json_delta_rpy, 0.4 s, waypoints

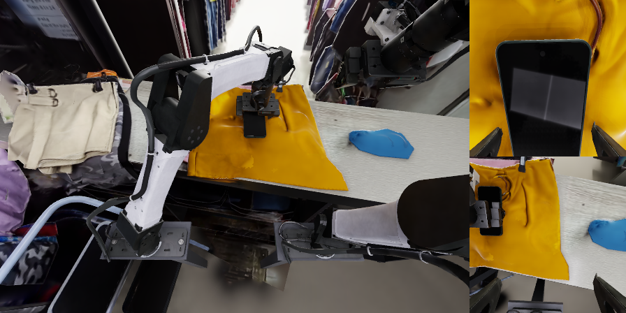R 277 -271 299, 46 2 -89, 2 -100 -1, 92. L 397 -70 80, 27 1 -96, 0 -100 -2, 91. Camera -79 0 552, 55 0 -84, 1 -100 0

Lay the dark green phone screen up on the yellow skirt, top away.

{"right": {"position": {"x": 0.0, "y": 0.1, "z": 0.1}}, "left": {"position": {"x": -31.7, "y": 0.7, "z": 82.5}, "rotation": {"roll": -0.4, "pitch": -0.7, "yaw": 0.5}, "grip": 1.00}}
